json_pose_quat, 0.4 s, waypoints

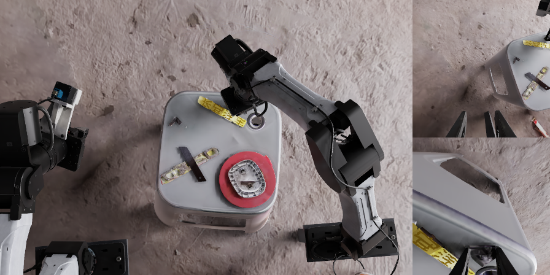R 343 -92 13, 0 1 -100, 37 -93 -1, 32. L 258 256 232, 50 -23 -84, -42 -91 0, 34. Camera 60 21 1065, 19 -2 -98, -8 -100 0
{"right": {"position": [0.343, -0.092, 0.013], "rotation": [0.005, -0.982, -0.187, -0.002], "gripper": 0.032}, "left": {"position": [0.258, 0.256, 0.232], "rotation": [0.059, 0.936, -0.205, 0.280], "gripper": 0.034}}

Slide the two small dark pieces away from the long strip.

{"right": {"position": [0.340, -0.097, 0.016], "rotation": [-0.006, -0.983, -0.182, 0.007], "gripper": 0.028}, "left": {"rotation": [0.060, 0.936, -0.205, 0.281], "gripper": 0.036}}
